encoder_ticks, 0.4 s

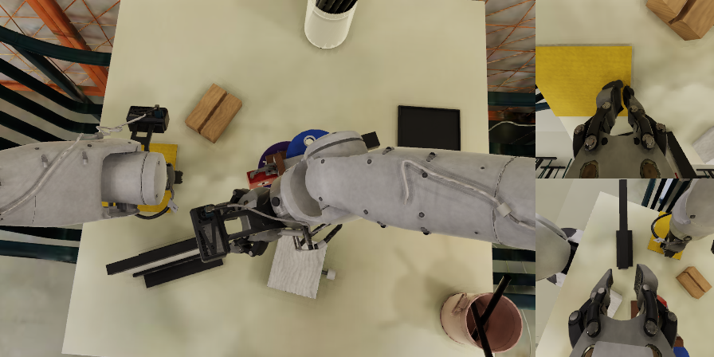R joints 31 -73 -50 -104 -13 -27 -4, 294 56 183, -25 67 -70, 94 35 0, 38. L joints -6 -58 42 -94 -51 41 -9, 418 194 19, 25 1 -97, 2 -100 -1, 0. Camera 215 -20 915, 23 2 -97, 7 -100 0
2402,1213,1482,866,1904,1735,2004,38,1981,1390,2520,974,1470,2512,1951,0

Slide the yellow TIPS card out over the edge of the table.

2402,1213,1482,866,1904,1735,2004,39,2012,1347,2497,1008,1455,2523,1967,0
